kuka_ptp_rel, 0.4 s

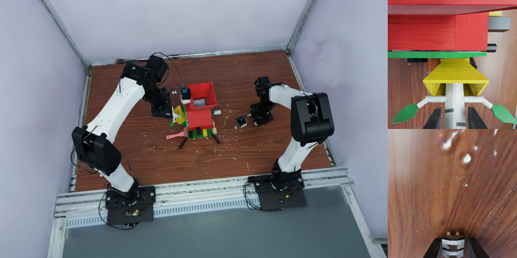R joints 5 99 58 -48 -1 -101, 285 -281 17, 1 1 -100, 96 27 1, 26. L joints -29 94 95 -82 14 56, 257 114 212, 2 -30 -95, -100 -6 0, 25. Camera -199 45 936, 46 -2 -89, -9 -100 -2

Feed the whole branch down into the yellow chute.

R: PTP_REL {A1 0.03, A2 -0.05, A3 -0.35, A4 0.42, A5 0.02, A6 0.00}
R: GRIP(22.3)
L: PTP_REL {A1 -0.02, A2 0.54, A3 0.63, A4 -0.55, A5 -0.16, A6 -0.02}
L: GRIP(22.6)
